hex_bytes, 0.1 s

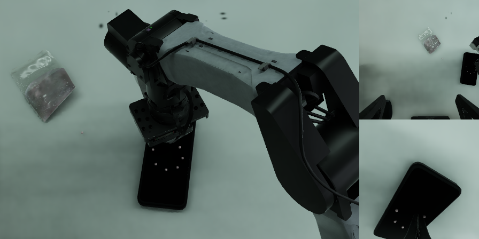R -14 783 385, 1 100 -2, 91 0 42, 2. L -276 516 336, -4 89 45, 100 2 4, 95. Camera 823, 0 88 47, 100 0 0

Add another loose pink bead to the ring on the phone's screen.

8048047FA800800800FFF800800800800800800000
